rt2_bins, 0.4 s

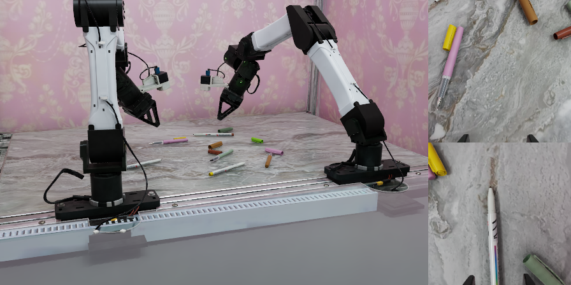R 485 -105 68, 20 46 -87, 92 -38 1, 33. L 351 144 94, 20 -59 -78, -96 -27 -4, 39. Camera -898 383 376, 91 -31 -26, -32 -95 0

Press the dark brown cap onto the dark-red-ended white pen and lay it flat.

0 129 128 128 129 126 127 168 123 99 128 144 132 71 149
